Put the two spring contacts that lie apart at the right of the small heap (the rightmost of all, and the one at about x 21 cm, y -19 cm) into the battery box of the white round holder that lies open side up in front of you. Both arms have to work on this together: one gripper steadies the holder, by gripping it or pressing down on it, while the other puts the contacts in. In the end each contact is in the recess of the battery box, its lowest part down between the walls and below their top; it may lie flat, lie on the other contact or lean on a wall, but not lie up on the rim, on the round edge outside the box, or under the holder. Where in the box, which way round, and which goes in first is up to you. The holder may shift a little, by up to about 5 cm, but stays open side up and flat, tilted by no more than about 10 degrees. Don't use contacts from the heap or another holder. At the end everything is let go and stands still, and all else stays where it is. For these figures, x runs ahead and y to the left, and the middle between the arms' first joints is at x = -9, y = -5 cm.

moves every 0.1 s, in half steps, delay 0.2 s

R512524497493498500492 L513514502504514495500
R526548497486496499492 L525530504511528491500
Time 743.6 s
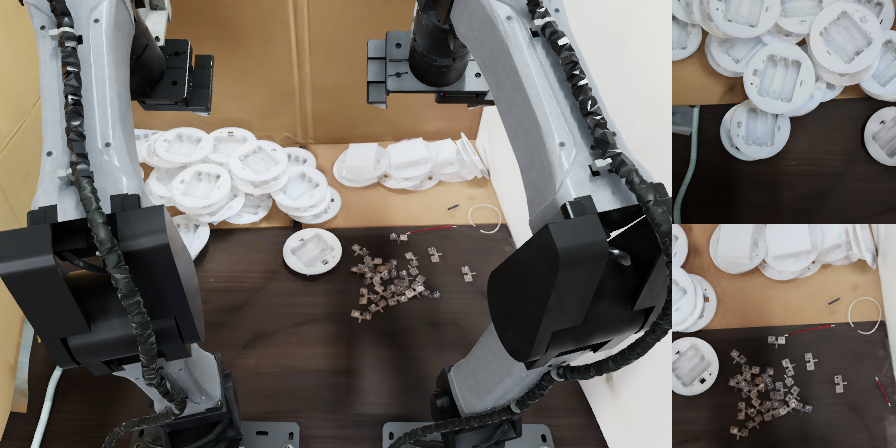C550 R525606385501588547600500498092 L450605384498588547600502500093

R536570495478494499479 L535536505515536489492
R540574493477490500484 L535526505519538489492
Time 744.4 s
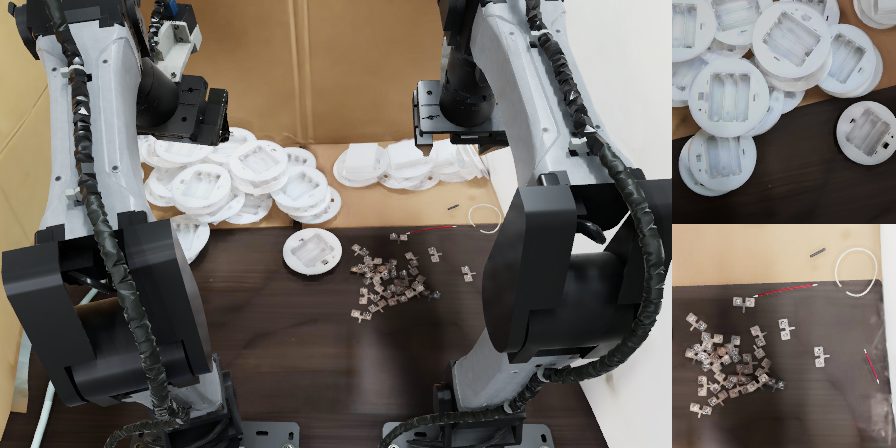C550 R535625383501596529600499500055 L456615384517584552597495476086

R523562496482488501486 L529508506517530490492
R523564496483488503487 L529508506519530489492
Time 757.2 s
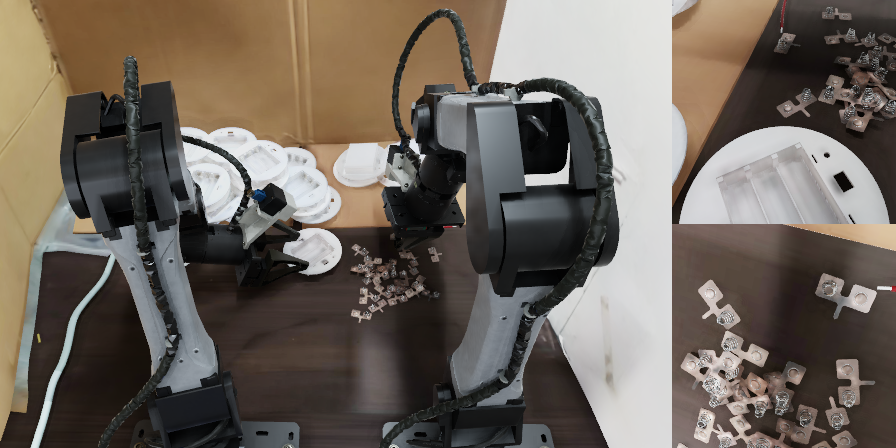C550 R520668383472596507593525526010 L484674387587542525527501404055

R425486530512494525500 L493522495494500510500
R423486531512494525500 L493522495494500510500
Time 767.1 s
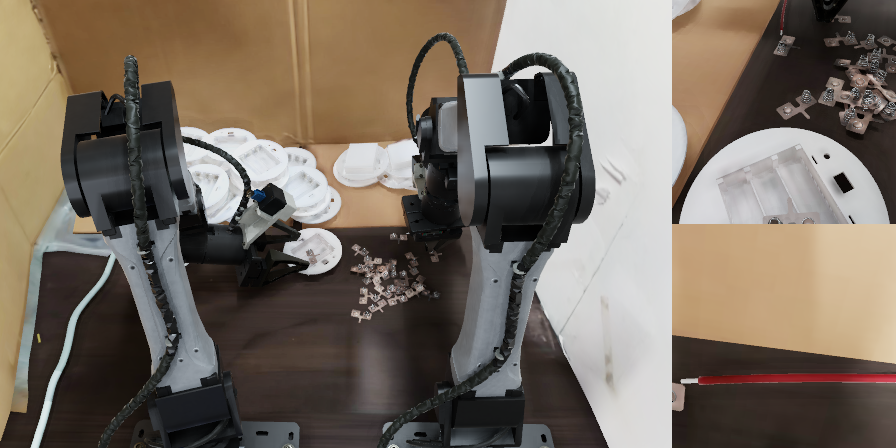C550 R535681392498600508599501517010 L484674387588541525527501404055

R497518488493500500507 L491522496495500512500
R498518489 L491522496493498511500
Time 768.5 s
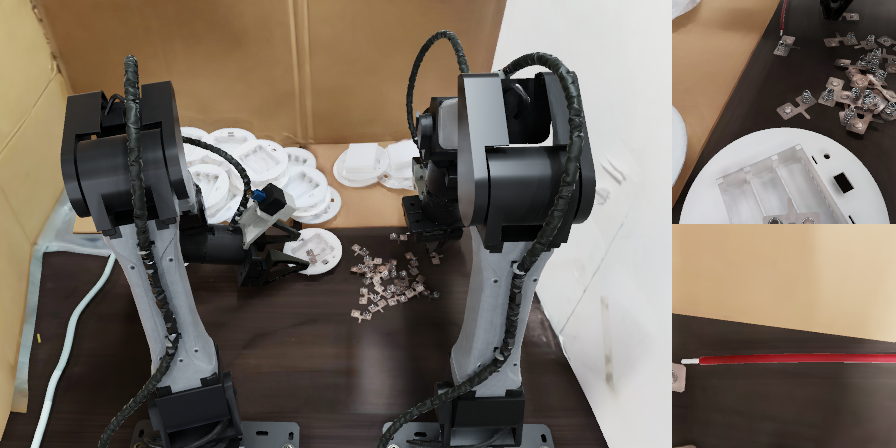C550 R535677390498600505599501517010 L484674387588541525527501404055

R420442493504488530500 L491522496493498511500
R414466487500488532500 L491522496495500512500
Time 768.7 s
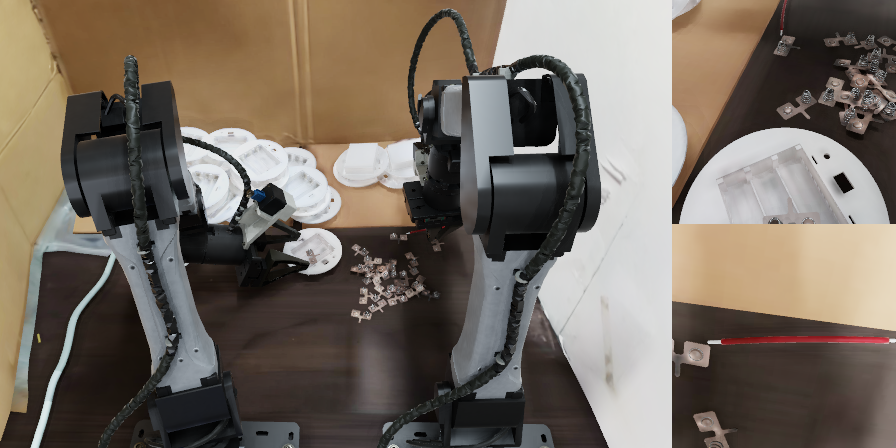C550 R532670392495599509598503518010 L484674387588541525527501404055

R404474491503486537500 L491522496495500512500
R398474499508488542500 L491522496493498511500
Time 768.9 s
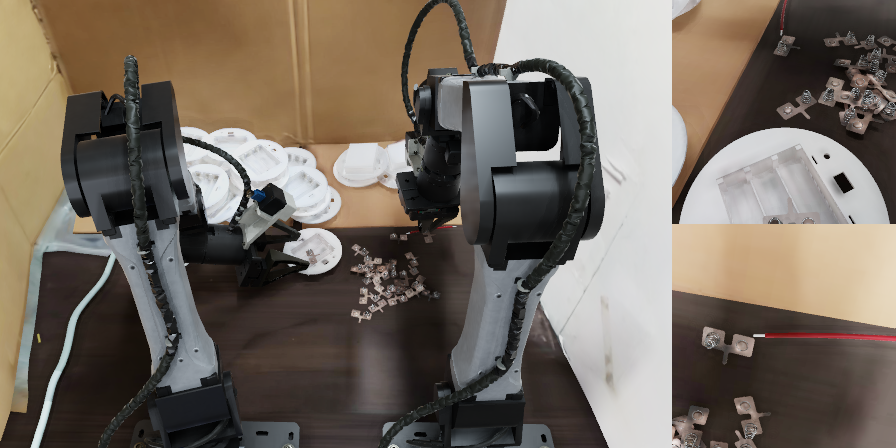C550 R528669391490599508597508522010 L484674387588541525527501404055

R408476500509490536500 L491522496493498511500
R403480501510488541500 L493522495493500511500
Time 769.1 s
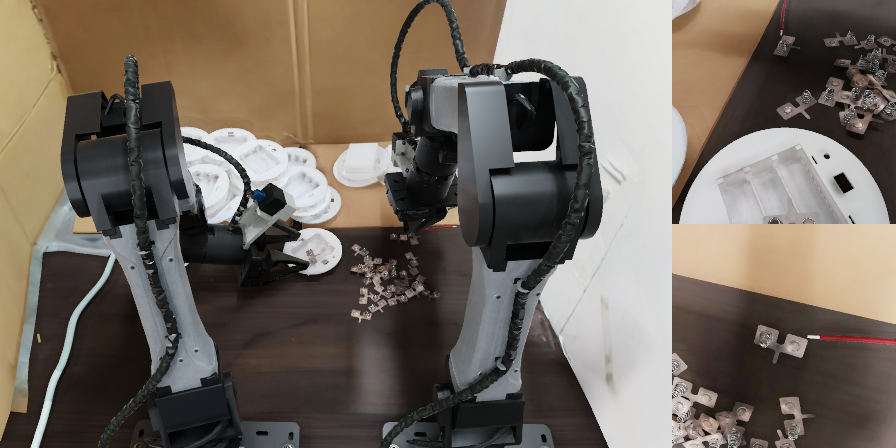C550 R521668391480598508595517526010 L484674387588541525527501404055

R399482501509488543500 L491522496495500512500
R409482502509490539500 L491522496494498513500
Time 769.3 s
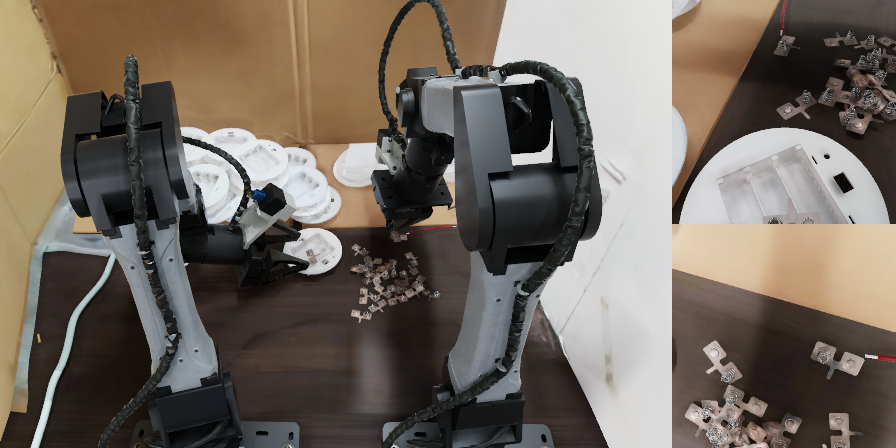C550 R515668391473596509593523529010 L484674387588541525527501404055

R400482503510490541500 L491522496493498511500
R395484503511488542500 L491522496493498511500
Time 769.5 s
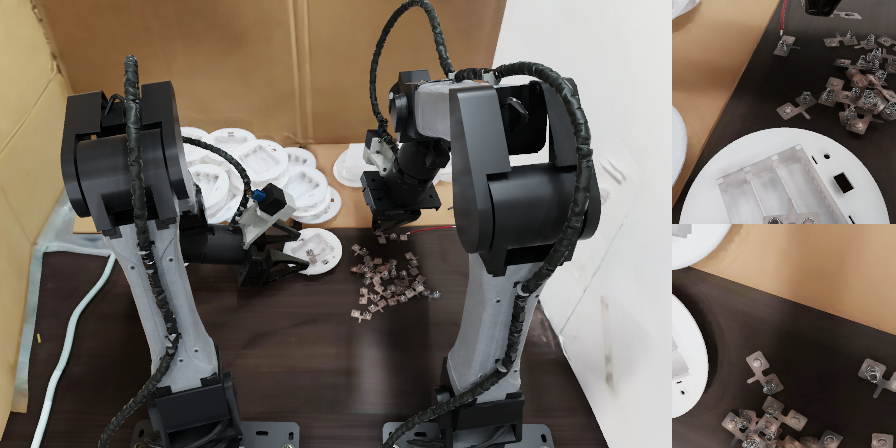C550 R510668391467594509590529531010 L484674387588541525527501404055

R404484502509490539500 L491522496495500512500
R410496504508490537500 L491522496495500512500
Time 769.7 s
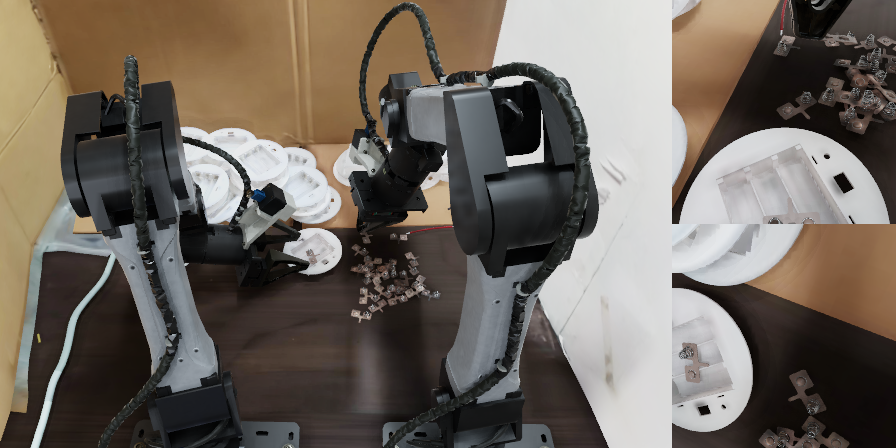C550 R503668391458590510586536535010 L484674387588541525527501404055

R413510506507492533500 L491522496494498513500
R428528503503494526500 L491522496493498511500
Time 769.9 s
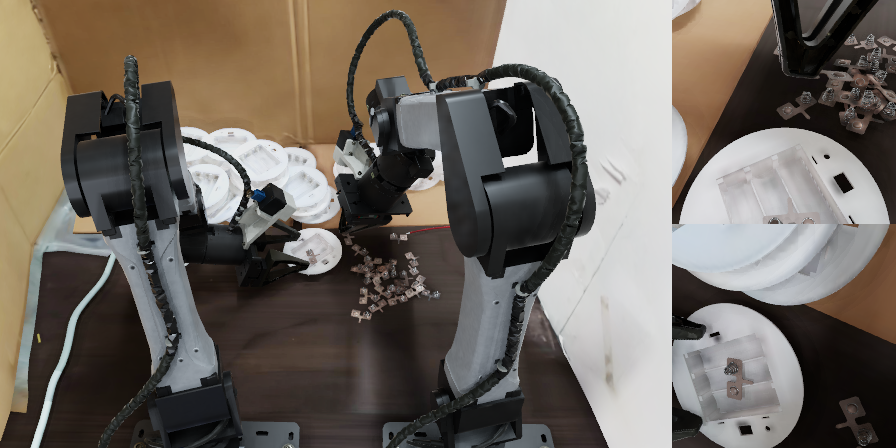C550 R499667391453588511584540538010 L484674387588541525527501404055

R441538502501496518500 L491522496493498511500
R458532503501500513500 L491522496495500512500
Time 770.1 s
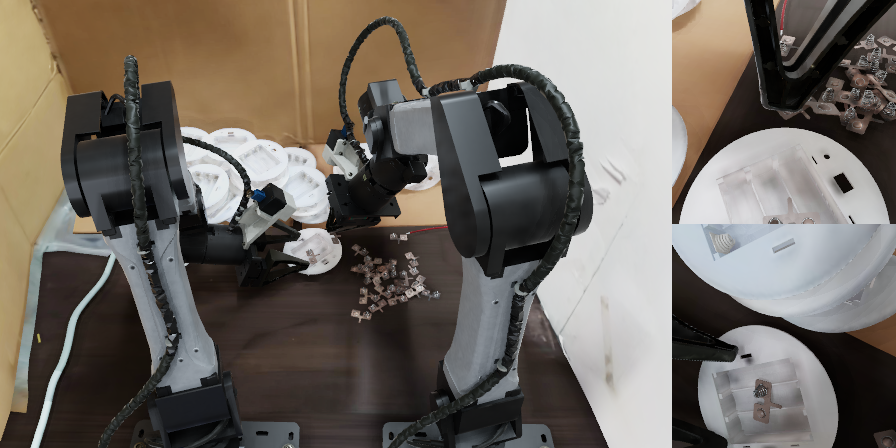C550 R493671391448585511580544540010 L484674387588541525527501404055

R466524506503500512500 L491522496495500512500
R472516504502500511500 L491522496494498513500
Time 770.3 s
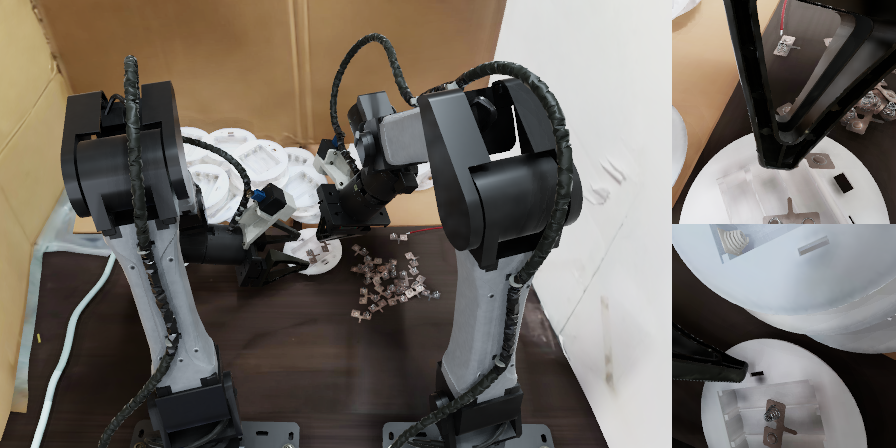C550 R492673391448585510580545540010 L484674387588541525527501404055

R475514501500500512500 L491522496493498511500
R476512498499498510500 L491522496493498511500
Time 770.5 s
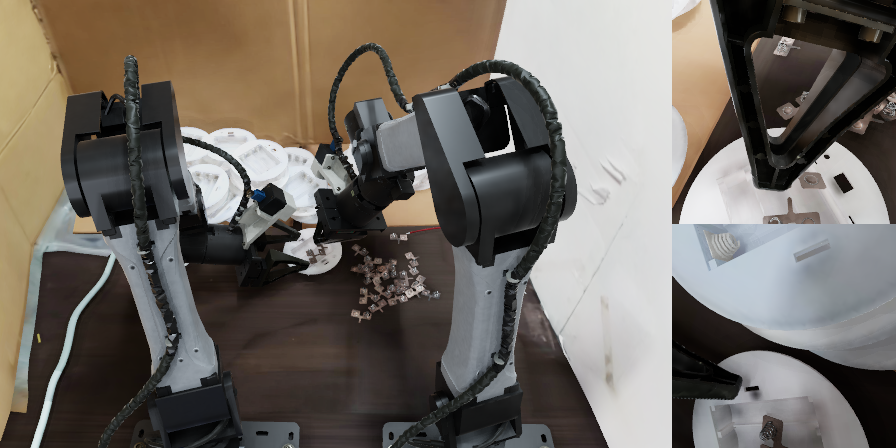C550 R491675392447584512580545540010 L484674387588541525527501404055

R478510494498498508500 L491522496495500512500
R479506496498498508514 L491522496495500512500
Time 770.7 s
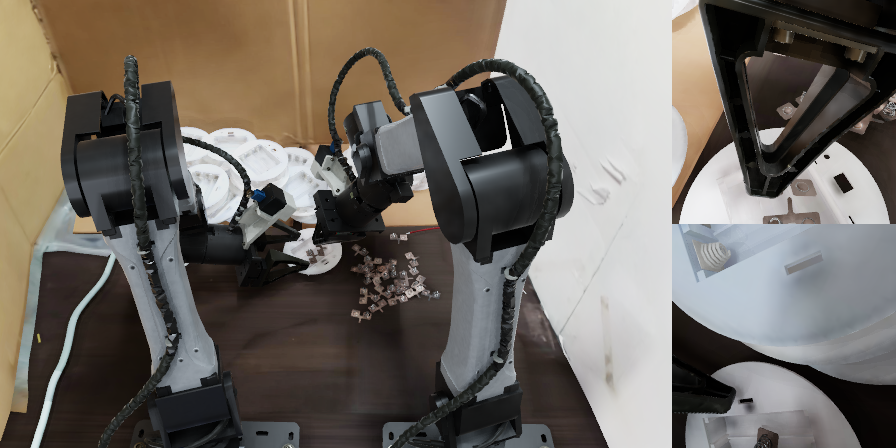C550 R491676392447584512580545540010 L484674387588541525527501404055

R480502493498498508508 L491522496494498513500
R482502492495498507500 L491522496493498511500
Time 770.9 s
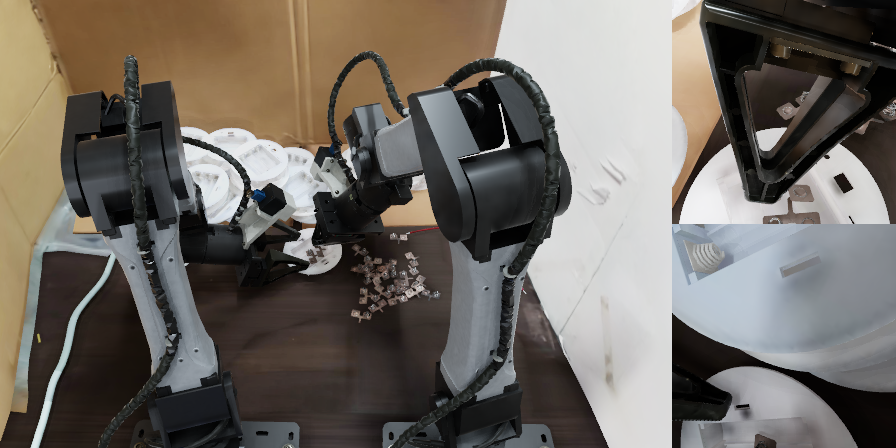C550 R490677392447584513580545540014 L484674387588541525527501404055

R484502493497498506500 L491522496493498511500
R484502493497498506500 L491522496495500512500
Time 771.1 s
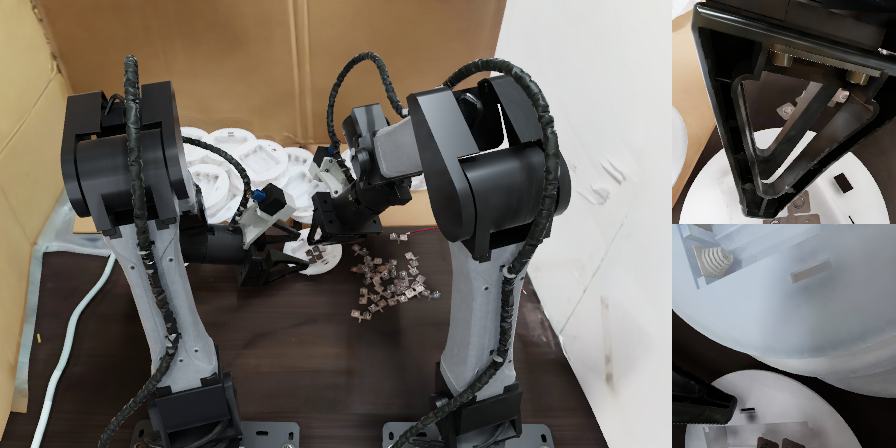C550 R490676392446583513579545540018 L484674387588541525527501404055

R484502493497498506500 L491522496495500512500
R484502493497498506500 L491522496494498513500
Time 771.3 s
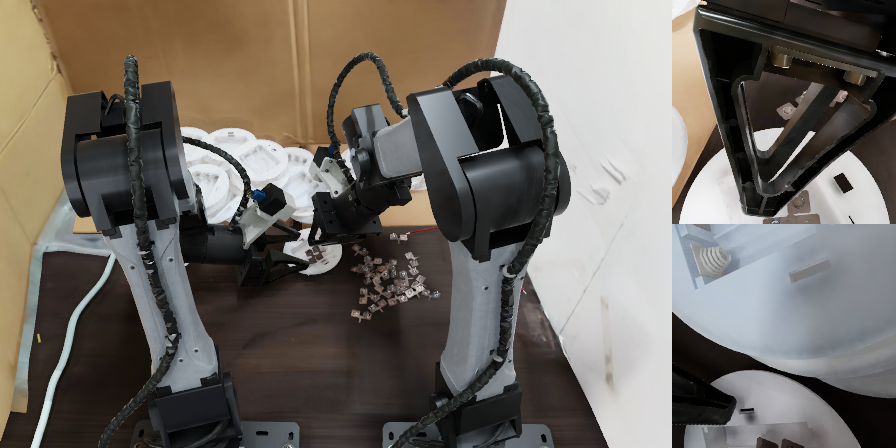C550 R490676392446583513579546540018 L484674387588541525527501404055

R493482492497498506500 L491522496493498511500
R500462493497498506500 L491522496493498511500
R514436492496498505500 L491522496495500512500
R526408497499498505500 L491522496495500512500
R528396505504498507500 L491522496494498513500
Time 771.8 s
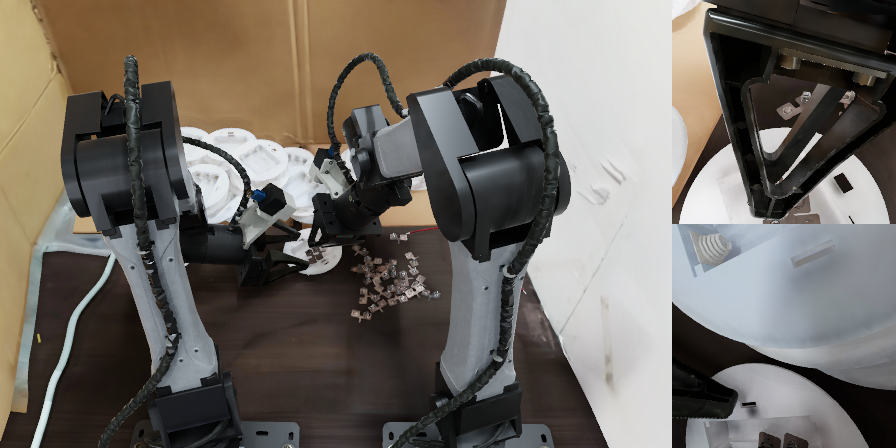C550 R490676390446584510580547539018 L484674387588541525527501404055

R535402501504496507509 L498506497497498502500
R538414490499494505509 L503492498499500494500
